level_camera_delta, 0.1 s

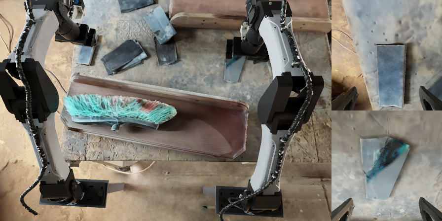R 263 748 400, 0 100 -1, 100 0 -8, 92. L -304 758 483, 4 97 23, 98 0 -17, 89. Camera 808, 0 96 28, 100 0 0

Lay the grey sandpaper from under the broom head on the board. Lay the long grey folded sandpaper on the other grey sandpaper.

R494506502500510501501 L502506499500500500501
